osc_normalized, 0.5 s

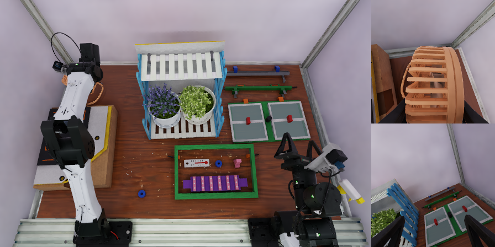R 233 -324 262, 99 -13 -1, -12 -91 -40, 93. L 560 430 132, 37 60 -70, 93 -28 25, 56. Camera 9 11 875, 42 0 -91, -2 -100 -1

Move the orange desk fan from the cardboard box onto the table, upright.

[0.000, 0.000, 0.000, 0.000, 0.000, 0.000, -1.00, 0.015, 0.004, -0.109, 0.006, 0.013, 0.001, 0.67]
